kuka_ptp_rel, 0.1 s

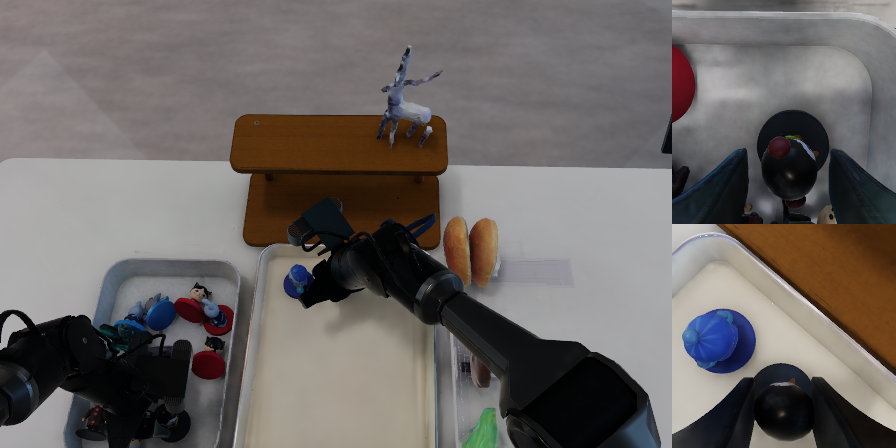R joints 39 130 -103 -1 40 -1, 429 46 51, 36 30 -88, 66 -75 1, 28. L joints -1 88 -39 -18 47 101, 227 253 46, 0 -23 -97, -100 -3 1, 41. Camera 5 -12 866, 52 7 -85, 6 -100 -4

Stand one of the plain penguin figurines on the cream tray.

R: GRIP(0.0)
L: GRIP(41.0)
